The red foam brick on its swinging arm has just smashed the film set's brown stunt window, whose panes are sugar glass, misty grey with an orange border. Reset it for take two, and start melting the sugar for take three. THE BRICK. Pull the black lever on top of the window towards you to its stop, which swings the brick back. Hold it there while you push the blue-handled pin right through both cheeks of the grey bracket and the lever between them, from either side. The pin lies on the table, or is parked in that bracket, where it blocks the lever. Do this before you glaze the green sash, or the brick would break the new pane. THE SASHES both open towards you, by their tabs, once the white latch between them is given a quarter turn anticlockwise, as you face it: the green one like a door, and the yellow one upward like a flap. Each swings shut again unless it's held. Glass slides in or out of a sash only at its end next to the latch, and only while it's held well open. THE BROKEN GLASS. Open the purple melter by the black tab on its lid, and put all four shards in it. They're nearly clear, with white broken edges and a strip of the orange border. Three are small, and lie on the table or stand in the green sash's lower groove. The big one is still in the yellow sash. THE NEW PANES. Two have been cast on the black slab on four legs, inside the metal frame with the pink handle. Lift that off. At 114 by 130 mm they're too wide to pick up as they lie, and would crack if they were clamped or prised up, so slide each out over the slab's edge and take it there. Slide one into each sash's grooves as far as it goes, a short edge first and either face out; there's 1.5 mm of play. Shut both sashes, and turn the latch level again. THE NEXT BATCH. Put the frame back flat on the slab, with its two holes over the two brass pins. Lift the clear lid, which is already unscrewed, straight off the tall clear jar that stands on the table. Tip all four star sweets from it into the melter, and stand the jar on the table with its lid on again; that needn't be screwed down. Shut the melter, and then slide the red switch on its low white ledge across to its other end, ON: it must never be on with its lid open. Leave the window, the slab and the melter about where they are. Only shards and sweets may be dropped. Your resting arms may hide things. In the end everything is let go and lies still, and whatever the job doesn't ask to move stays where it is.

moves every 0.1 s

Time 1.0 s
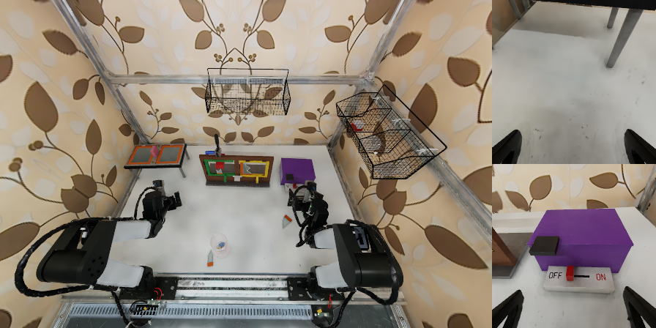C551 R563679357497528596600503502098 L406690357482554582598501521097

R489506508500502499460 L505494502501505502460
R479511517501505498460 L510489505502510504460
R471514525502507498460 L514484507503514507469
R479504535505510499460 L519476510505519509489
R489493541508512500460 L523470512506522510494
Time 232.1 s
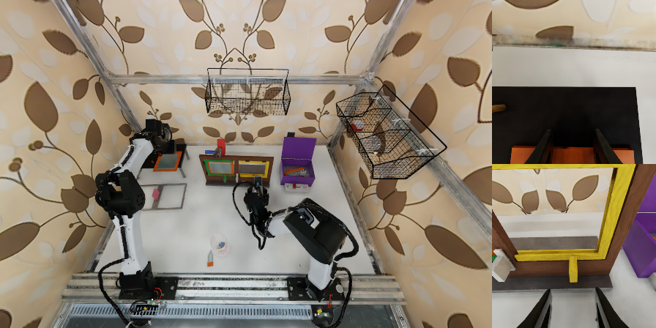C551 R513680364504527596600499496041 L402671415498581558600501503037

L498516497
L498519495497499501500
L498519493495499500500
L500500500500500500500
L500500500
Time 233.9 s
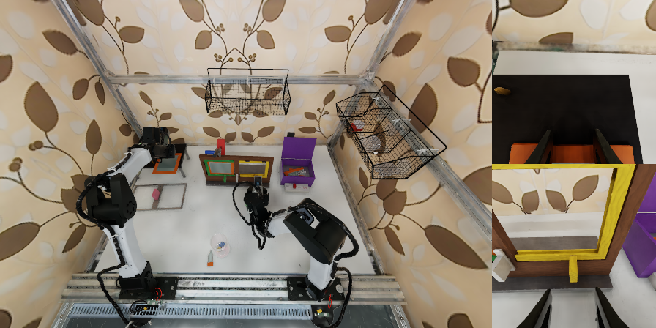C551 R513680364504527596600499496041 L403670410497574567600501503037

L502521481490500499500
L501505483490500499500
L501489485490500499500
L501474489491500499500
L501461496494500500500
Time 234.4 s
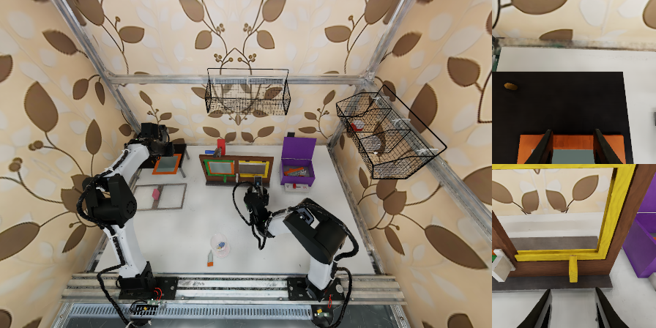C551 R513680364504527596600499496041 L403664409498577564600501503037

L501474497496500500500
L501494493495500500500
L501512490493500500500
L501512492494500500500
L501509496496500500500
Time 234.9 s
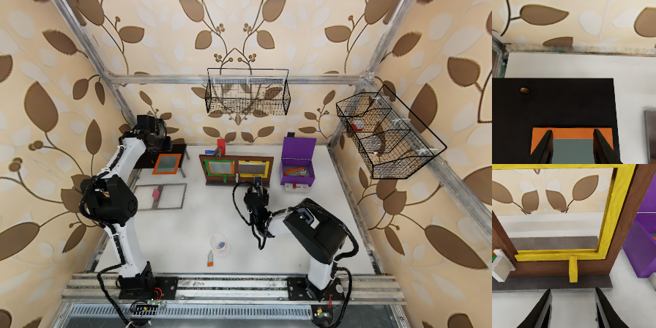C551 R513680364504527596600499496041 L403658408498579562600501503037

L501507497
L501505499
L501504499
L501503500
L501503500
L501503500
L501503500
L501503500
L501503500
L501503500
L501502500
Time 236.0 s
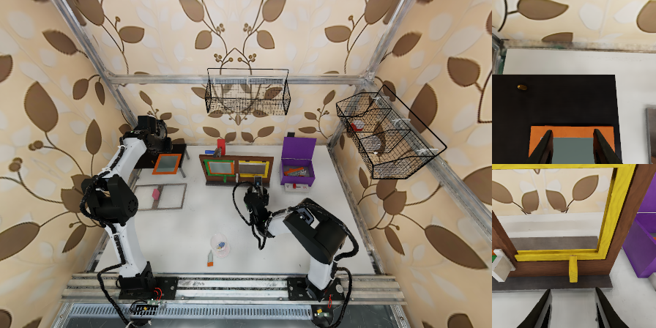C551 R513680364504527596600499496041 L403660408498580560600501503037

hold
hold
hold
L499498485
L500496471
L500493457
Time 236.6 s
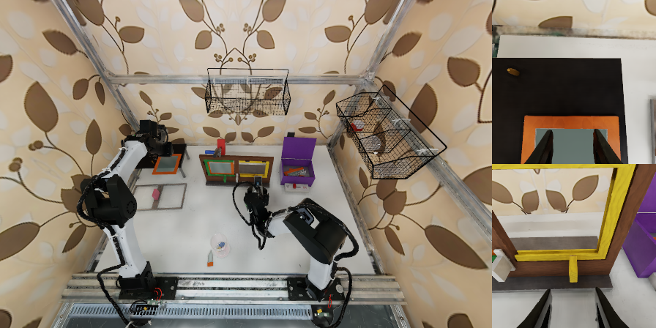C551 R513680364504527596600499496041 L403666401498584555600500503037

L501477455505500501500
L500466471509500501500
L499469473510500501500
L499479470508500501500
L499489467505500501500
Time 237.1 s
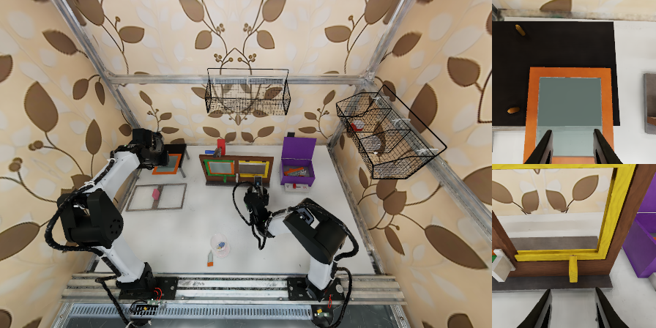C551 R513680364504527596600499496041 L404662386498583556600500503037

L498487465505500501500
L497483465507500501500
L497484467506499501500
L497484465506499501500
L498486464506500501500
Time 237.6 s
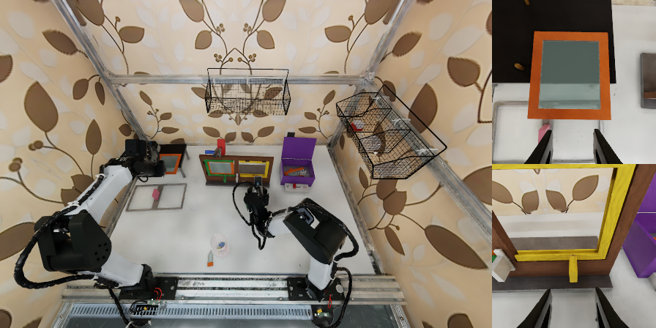C551 R513680364504527596600499496041 L405661371498582557600500503037

L497491465505500501500
L496492472506502506532
L497493480507504510532
L497497490509507517517
L496498498510508522500
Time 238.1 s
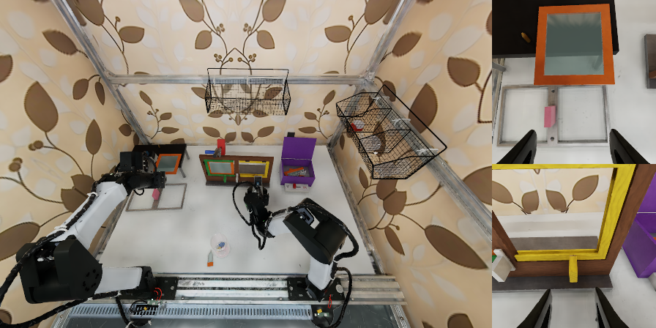C551 R513680364504527596600499496041 L404662361493581559600508500069

L497496505512510526500
L495494508513510528500
L493492509514509529500
L493489509515509529500
L493487510515509529500
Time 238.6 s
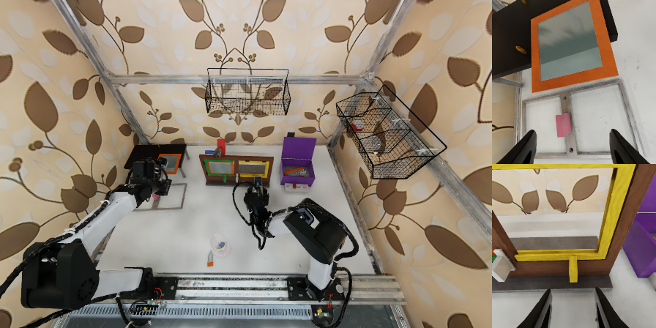C551 R513680364504527596600499496041 L404668362479572566592537488069

L493486510516509528500
L493485510516509528500
L494485510516509528500
L495484510516509529500
L496483511516510529500
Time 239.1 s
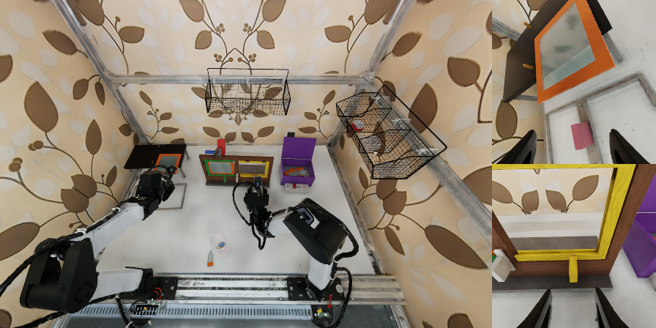C551 R513680364504527596600499496041 L403671363469557576573565481069

L496484511516509528500
L497486511515509528500
L498488510515509528500
L499487509515510528500
L499485508516510528500
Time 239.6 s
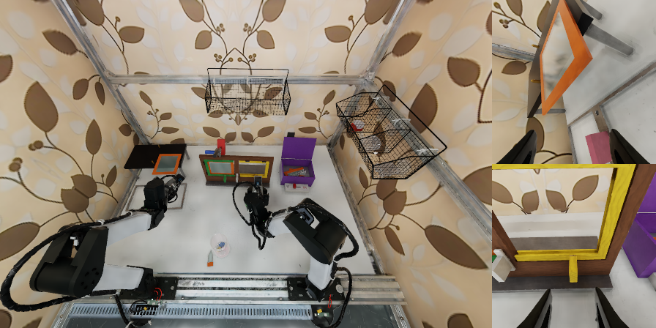C551 R513680364504527596600499496041 L403674365465539585546586479069

L499482508517510528500
L499480508517510527500
L500478508518510527500
L500477507518510527500
L500477506518510527500
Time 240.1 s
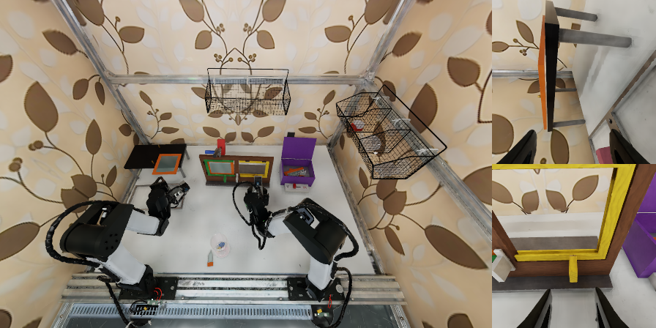C551 R513680364504527596600499496041 L403678367468521592514597482069

L500474503516508520500
L502470501515506512500
L502469499513504506500
L501477498510503503500
L500485497506502502500
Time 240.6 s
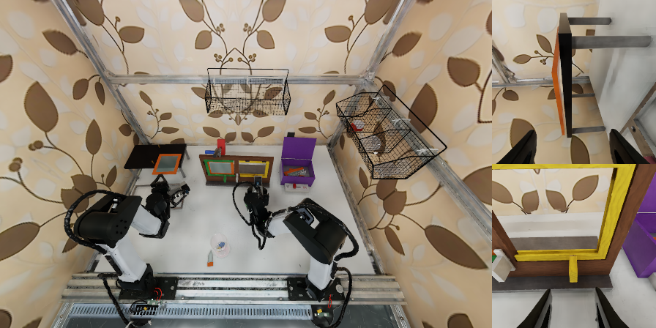C551 R513680364504527596600499496041 L403674369471508595501600492069

L500489496504501502500
L500492496503501501500
L500492496503501501500
L500492496503501501500
L500492496503501501500
L500492496504501501500
L500492496504501500500
L500492496503501500500
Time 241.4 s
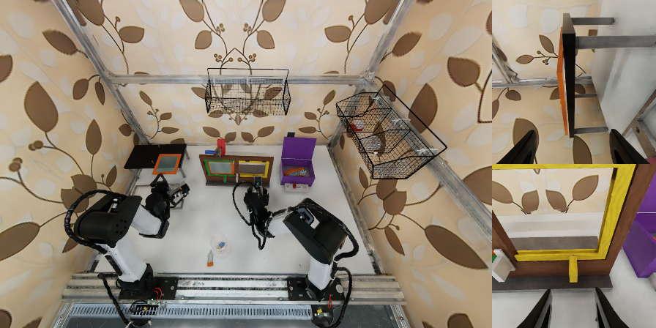C551 R513680364504527596600499496041 L403673369471507596500600493069

L500493496
L500493496
L500493496
L500493496
L500493496
L500493496
L499493497503500500500
L499491498504500500500
L499491499504500500500
